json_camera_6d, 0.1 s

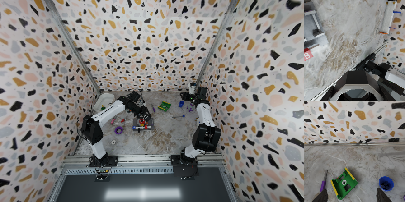R 279 -59 863, -34 -33 88, 93 1 37, 65. L -40 122 796, 69 55 47, 71 -42 -56, 58. Camera 898, 1 -64 -77
{"right": {"position": [0.279, -0.059, 0.863], "rotation": [0.133, -0.945, -0.298, 0.929, 0.014, 0.369], "gripper": 0.065}, "left": {"position": [-0.040, 0.122, 0.796], "rotation": [0.109, -0.723, 0.682, 0.714, -0.421, -0.560], "gripper": 0.058}}

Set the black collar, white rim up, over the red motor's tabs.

{"right": {"position": [0.314, -0.046, 0.892], "rotation": [0.080, -0.982, -0.171, 0.966, 0.034, 0.255], "gripper": 0.065}, "left": {"position": [-0.045, 0.121, 0.806], "rotation": [0.223, -0.797, 0.561, 0.732, -0.244, -0.636], "gripper": 0.017}}
